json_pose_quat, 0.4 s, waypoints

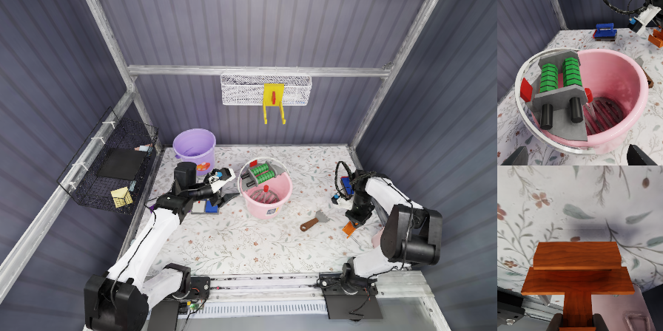R 200 -384 95, -21 -20 -96, 64 -77 2, 22. L 279 116 270, 44 -82 -37, -90 -38 -24, 74. Camera -141 71 878, 64 -2 -76, -2 -100 1
{"right": {"position": [0.200, -0.384, 0.095], "rotation": [0.057, 0.931, 0.334, -0.136], "gripper": 0.022}, "left": {"position": [0.279, 0.116, 0.270], "rotation": [0.224, 0.650, -0.511, 0.516], "gripper": 0.074}}

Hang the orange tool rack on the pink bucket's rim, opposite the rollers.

{"right": {"position": [0.249, -0.365, 0.139], "rotation": [0.069, 0.910, 0.409, -0.011], "gripper": 0.000}, "left": {"position": [0.265, 0.102, 0.281], "rotation": [0.179, 0.486, -0.593, 0.616]}}
